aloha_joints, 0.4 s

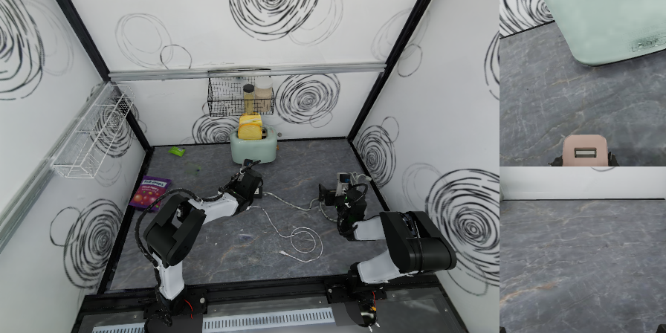R joints -3 87 15 56 -2 1, 372 -320 96, 96 -3 -28, -3 -100 -1, 92. L joints -41 109 64 6 -39 -8, 431 73 111, 87 9 -48, -7 -95 -30, 26. Camera -95 62 827, 63 -4 -77, -7 -100 0
[-0.709, 1.901, 1.111, 0.102, -0.687, -0.133, 0.29, -0.059, 1.520, 0.263, 0.981, -0.027, 0.011, 1.00]

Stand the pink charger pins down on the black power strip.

[-0.830, 1.969, 1.126, 0.252, -0.923, -0.380, 0.00, -0.059, 1.520, 0.263, 0.981, -0.027, 0.011, 1.00]
